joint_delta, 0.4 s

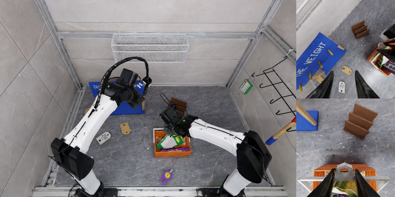R joints 45 96 68 -37 23 38, 325 -73 120, 55 1 -83, 2 -100 0, 43. L joints -27 96 104 -62 0 23, 382 109 291, 54 -29 -79, -70 -68 -23, 46. Camera -121 65 891, 64 -1 -77, -1 -100 1

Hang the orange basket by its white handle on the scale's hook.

R555445397651634507457 L500500500500500500499
